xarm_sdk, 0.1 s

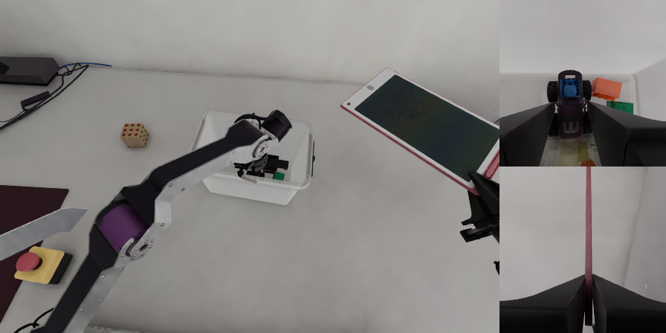R 332 -405 277, 95 30 0, 0 1 -100, 6. L 460 -27 46, 35 -3 -94, -10 -100 0, 37. Camera 107 -37 635, 51 5 -86, 9 -100 0
right.set_servo_cartesian([332.3, -404.8, 276.7, -90.1, 0.5, -72.3])
right.set_gripper_position(58)
left.set_servo_cartesian([459.6, -26.6, 46.5, -179.8, -20.6, -5.5])
left.set_gripper_position(352)

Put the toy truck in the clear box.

right.set_servo_cartesian([332.4, -404.8, 276.7, -90.1, 0.5, -72.3])
right.set_gripper_position(0)
left.set_servo_cartesian([458.8, -26.5, 42.7, -179.7, -20.5, -5.1])
left.set_gripper_position(499)
